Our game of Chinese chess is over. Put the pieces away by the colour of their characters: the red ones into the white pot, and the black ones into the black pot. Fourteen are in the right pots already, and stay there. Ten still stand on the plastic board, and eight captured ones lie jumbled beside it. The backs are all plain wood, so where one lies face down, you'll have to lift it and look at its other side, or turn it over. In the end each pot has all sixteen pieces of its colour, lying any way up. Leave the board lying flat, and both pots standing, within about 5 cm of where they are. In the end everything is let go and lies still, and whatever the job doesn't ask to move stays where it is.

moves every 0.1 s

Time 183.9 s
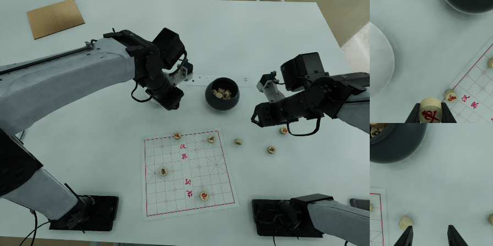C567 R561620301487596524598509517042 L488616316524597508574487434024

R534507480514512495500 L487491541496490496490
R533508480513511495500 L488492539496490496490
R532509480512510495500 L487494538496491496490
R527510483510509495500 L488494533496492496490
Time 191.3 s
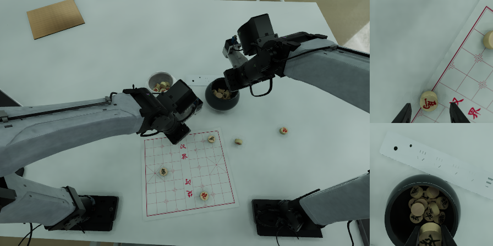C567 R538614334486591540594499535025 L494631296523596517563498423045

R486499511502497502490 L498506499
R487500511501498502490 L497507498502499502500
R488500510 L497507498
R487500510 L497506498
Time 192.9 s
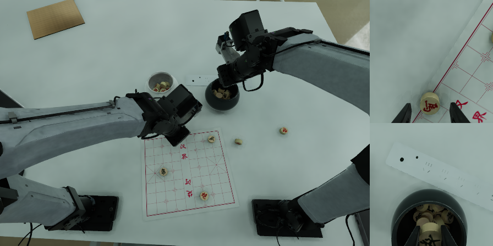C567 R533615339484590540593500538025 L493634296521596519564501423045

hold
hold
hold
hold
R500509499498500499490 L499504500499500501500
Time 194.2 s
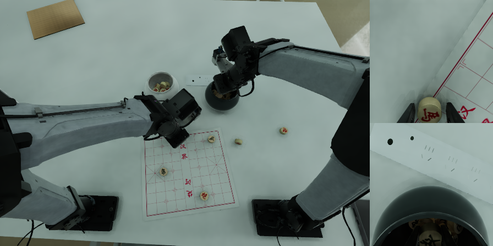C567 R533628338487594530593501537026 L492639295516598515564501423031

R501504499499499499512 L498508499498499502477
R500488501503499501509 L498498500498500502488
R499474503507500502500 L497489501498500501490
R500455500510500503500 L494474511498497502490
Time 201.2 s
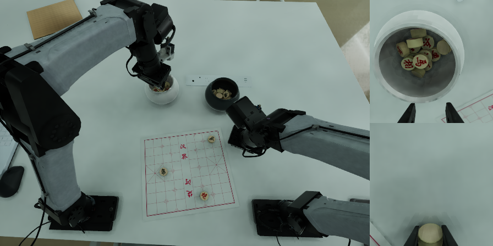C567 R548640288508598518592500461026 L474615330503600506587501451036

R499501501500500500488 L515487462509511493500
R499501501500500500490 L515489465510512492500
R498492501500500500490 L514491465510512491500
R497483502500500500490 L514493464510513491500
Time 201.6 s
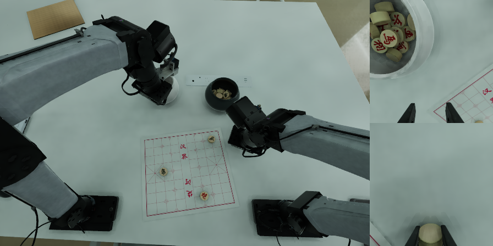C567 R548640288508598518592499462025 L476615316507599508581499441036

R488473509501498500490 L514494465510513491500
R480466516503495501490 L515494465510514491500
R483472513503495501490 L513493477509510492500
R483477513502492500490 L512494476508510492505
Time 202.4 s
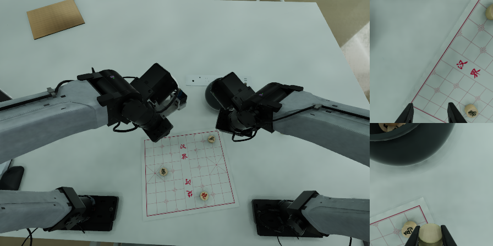C567 R534625299502597525597504476025 L481619291518597513563498422040

R470479524506483499490 L512500462508513491500
R469480524506482499490 L511501462508512491500
R468480526506481499490 L512502462507512491500
R467481526507480500490 L511503464507510492506
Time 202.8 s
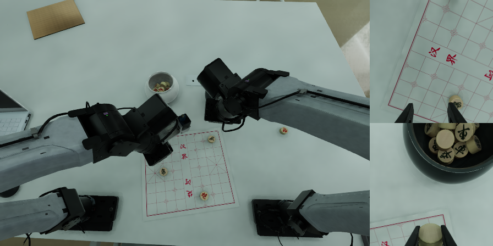C567 R524621307497595530600505493025 L483622277525596513550499414042

R467481526507480500490 L510504466507509492506
R465483526507479501490 L507506471506506493500
R462482528508479502490 L505506476506504493500
R460483529508479502490 L503507485505501494500
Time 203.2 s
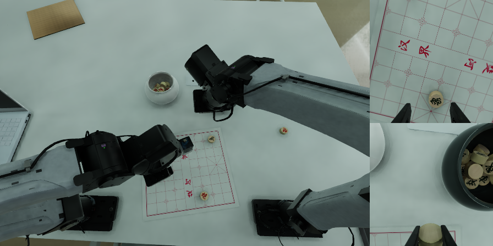C567 R514617315492593535599504511025 L484625266529595512541499409046

R458483529508478503490 L502509491504500495500
R457484529508478503490 L501509498503498496500
R457485528508478504490 L501509500503498497500
R456486528508478504490 L501509501502498498500
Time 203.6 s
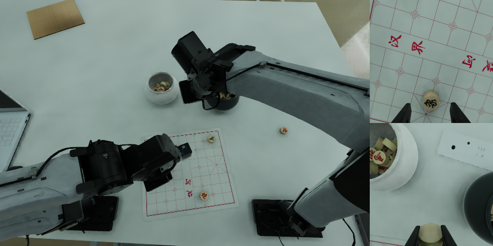C567 R503615324485591539595503530025 L484629264530595513541499409046

R456486528508478504490 L500510500502499500500
R455487528508479504490 L499510500
R455488528507479504490 L498509499501499501500
R456489526507480504490 L498508499
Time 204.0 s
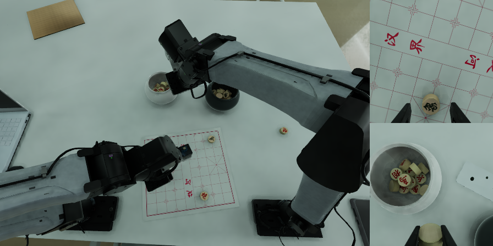C567 R493614332477588541590502545025 L483631264528595512541500409046

R458491524506481504490 L498507500
R463493519505483503490 L498505500
R467494516504484503490 L499503500
R477495509503488502490 L499502500
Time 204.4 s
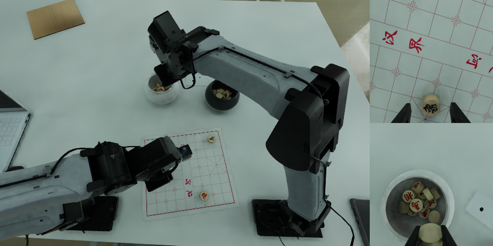C567 R482613341470585542582500558025 L483632264528595512541499409046

R481495506502490502490 L499502500
R481495506502491502490 L499503500
R483494505502493503490
R483496505501493503490
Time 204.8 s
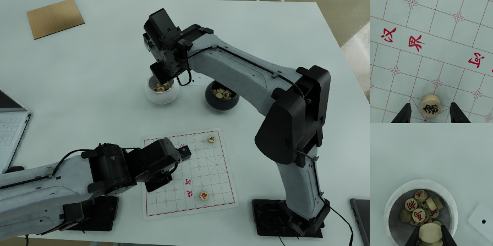C567 R478614344468585542578499562025 L483634264528595513542500409046

R485497503501493502490 L501498501
R485495504501494503490 L501497501
R487496503501494502490 L500497500
R486495503501494502490 L500498500
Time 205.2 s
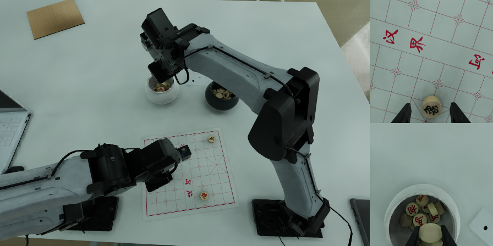C567 R476614345466584542577499564025 L483633264528595514542501409046

R487495502501495503490
R488496501500496503490
R489497501500496502490
R488496502500496503490
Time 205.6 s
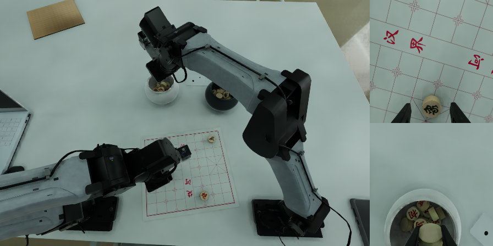C567 R475614347466584542576498565025 L483633264529595514542501409046

R488496502500496502490
R490496500500497502490
R491496499500497502490
R494496497500497502490
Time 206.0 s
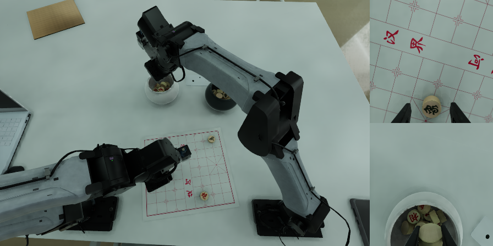C567 R473614347466584542575498566025 L483633264529595514542501409046

R494496498500497502490
R494495499500497503490
R494495499500497503490
R494495499500497503490
R495496500
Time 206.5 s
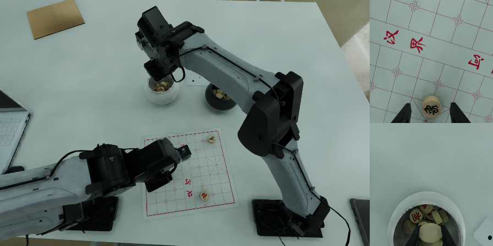C567 R472614347464584540574500567025 L483633264529595514542501409046

R496496501
R498496502
R499498502
R500499502
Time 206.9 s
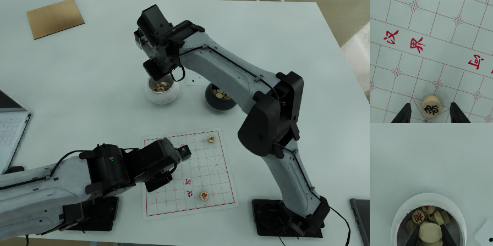C567 R472613346462584540573501568025 L483633264529595514542501409046

hold
hold
hold
hold
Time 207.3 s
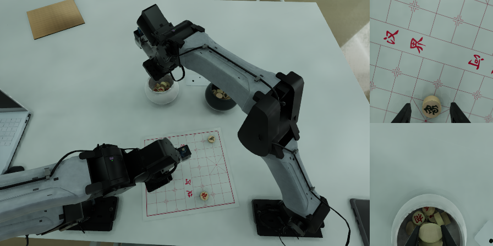C567 R471613347462583540573501568025 L483633264529595514542501409046

hold
R501509500499501498490
R501517499498501497490
R501524499497501496490
R502529499496501496490
R502529499496501496490
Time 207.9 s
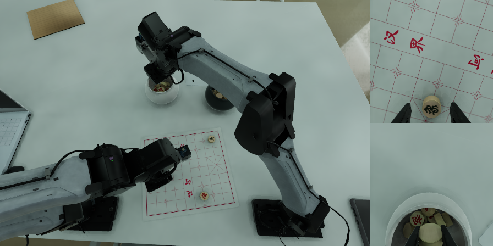C567 R471619347464585538573501568025 L483633264529595514542501409046

R502526499496501496490
R502520499497501497490
R502515499498501497490
R502508499499501498514
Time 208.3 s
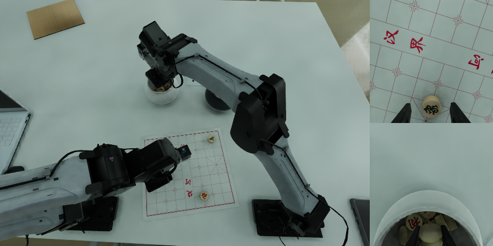C567 R472625346466587535573501568026 L483633264529595514542501409046

R502505499499501499512
R501490500501501501508 L498507498499500503500
R501476500503501502500 L496514497497500506500
R506463499504501503500 L494518496497500508500
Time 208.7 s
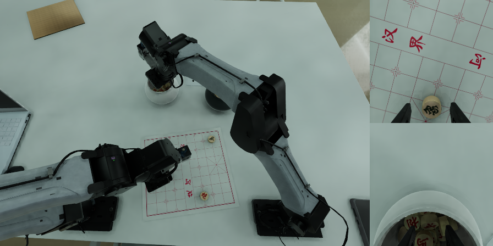C567 R472625346466587535573501568036 L482635264526596513542501409046

R511450497505502503500 L493519495496500508500
R513446496505502504500 L495513496497501506500
R523449492504504503500 L496511497498500505500
R534460489502506502500 L496511497498500505500
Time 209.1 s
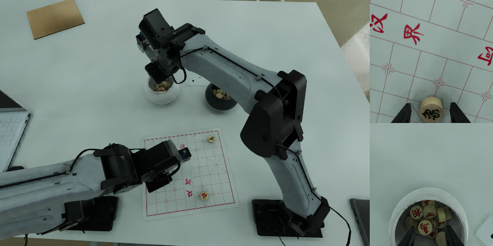C567 R474615344464585538573501568036 L481638263521597510542501409046

R544473488500509500500 L496510497498500505490
R546477490500510501500 L497509497498500504490
R546479492501512502500 L498507498499500503472
R545480491502512502500 L498506498499500503477
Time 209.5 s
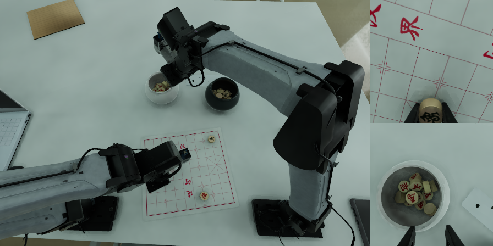C567 R489613339469588537578502562036 L480640263519598509542501409025

R544481491502512502500 L499496499499500502488
R544482491502513502500 L500487500499500502490
R543484491502513502500 L508477509500500501490
R543486491502513501500 L517468519501499499490
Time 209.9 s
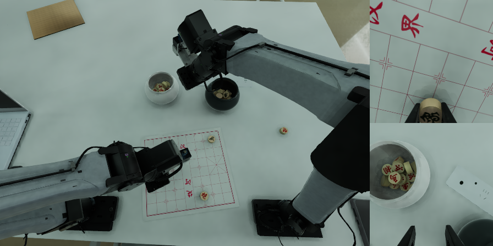C567 R502612335473588539584503554036 L481637263517598509542501409024

R532487494502510501500 L517472518502499498490
R533488493502511501500 L516477522501498498490
R537491491502512501500 L514483523501498500490
R545493487500513500500 L519482529501498499490
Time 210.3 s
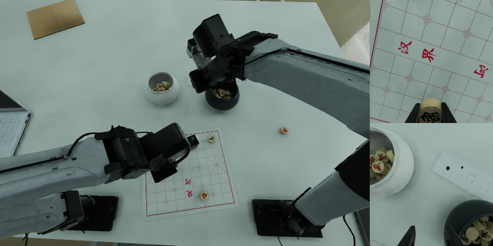C567 R512612332476589540589503546036 L487629270520597512545501411024

R548492488501514500500 L524480532502498497490
R547491490501515500505 L525481533502497497490
R547494487501515500505 L525483533502497497490
R546496487500515500500 L525485534502497497490
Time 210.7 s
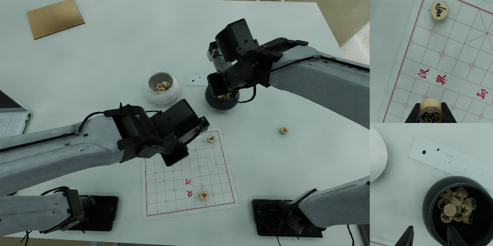C567 R526613328482589541594503534040 L495622281524596516548502413024

R547498486500514499500 L525486534503497496490
R547498486500514499500 L526486535503497496490
R547499485500514499500 L527487536503497495490
R546499485500514499500 L528488537503496495490
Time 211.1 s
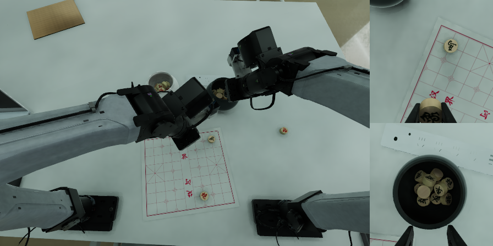C567 R540614324488590541598503522040 L503618291528594520552503415024

R546500485500514499500 L528490537503496495490
R546501485500514499500 L529490538503496495490
R546502484499513499500 L529491538503496494490
R545502483499513499505 L529492539503495494490
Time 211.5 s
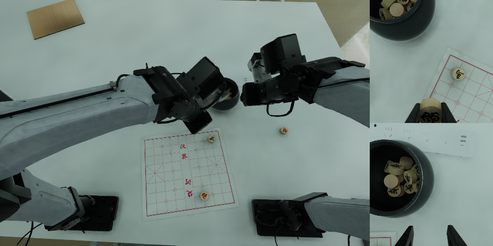C567 R554616320494591540600503509041 L511614302532592524555503417024

R544503483499512498505 L529494539503495494490
R543504481499512498500 L531495540503495494490
R543505481499511498500 L530496540503495494490
R544506481499510498500 L530497541503494494490
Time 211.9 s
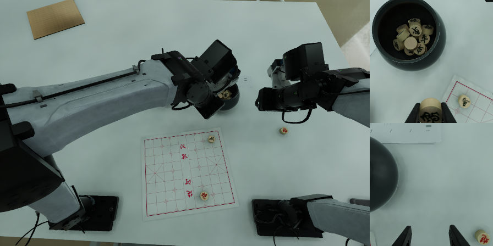C567 R567619315500592539600502495045 L520612313536589529559503419024

R543506481499509498500 L529498540503494495490
R541506481499508499500 L527500540503495495490
R539507481499508499500 L525503538502495496490
R537508481499507499500 L521505534501495496490
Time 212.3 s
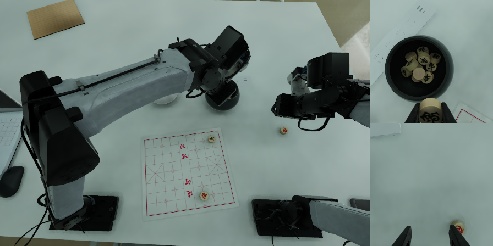C567 R582622311506593537599501483045 L530611324540585533562502422024

R534509482499505499500 L519506531501495497490
R529510483499504499500 L515507525501496498490
R524510485500503500500 L514507523501497498490
R513506489 L508506516
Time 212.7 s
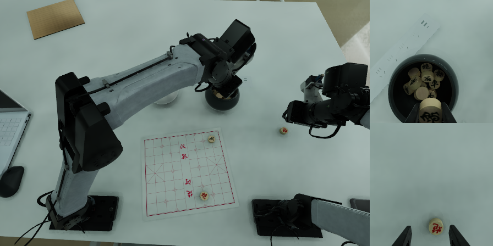C567 R592626306509594534597500476045 L535611331542584535564501423024

R507507491 L506507516
R503509492500499500500 L506507516
R502507492 L506506515
R501508492498500500500 L505509513500497499490
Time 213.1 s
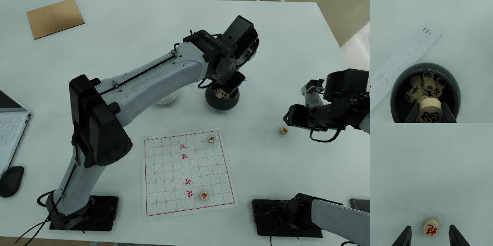C567 R593628305508593535597500477045 L537611334542583536564501423024

R500510493 L503510511
R499510492497500501500 L504508512
R499512490496500501500 L505507513
R499512491496500501500 L503508512
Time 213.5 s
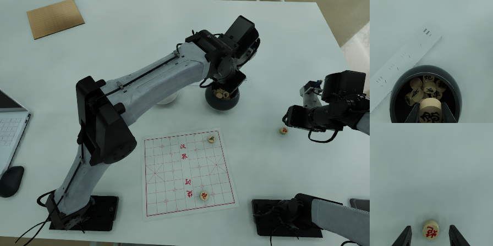C567 R593630305508594534597500477045 L538611335542583536565501424024

R499510491496500501500 L502508511
R499510490496500501500 L502509511
R499510490496500501500 L503508511
R499510490496501501500 L502508510
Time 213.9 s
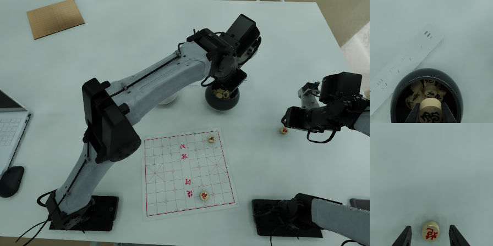C567 R593632305508594532597500477045 L539612336542583537565501424024

R499511490496501501500 L501509508
R499508490497501501500 L500509507
R499506491 L500508508
R499505491 L501508508
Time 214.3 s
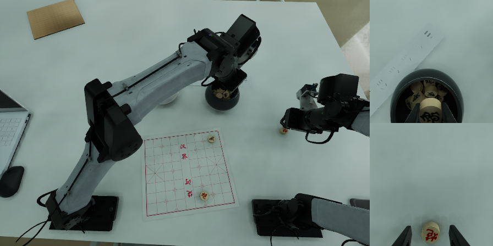C567 R593633304508595531597500477045 L539612337542583536565501424024

R499504492 L500507507
R499504491 L500504505
R499504491 L501499503
R499503492 L502496501
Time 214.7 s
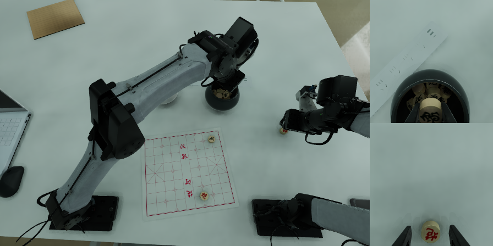C567 R593634303507595531597500477045 L539615338541584536566500425024

R500501495 L502497501
R500499497
R500499498
R500499498
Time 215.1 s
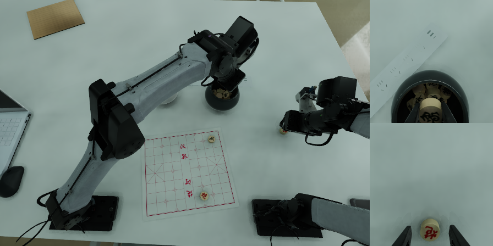C567 R593635302507595529597500477045 L539614338541583537566500425024

R500498499
hold
hold
hold
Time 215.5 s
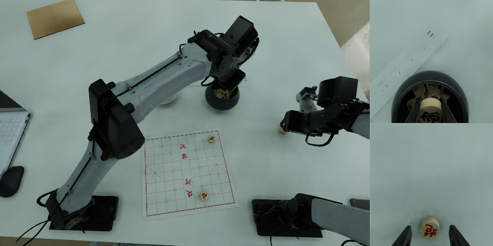C567 R593634302507595529597500477045 L539614338541583537566500425024

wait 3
L500508499499500501490
L500515499498500502490
L499522498497500503490
L499527498496500504490
L498528497496500505490
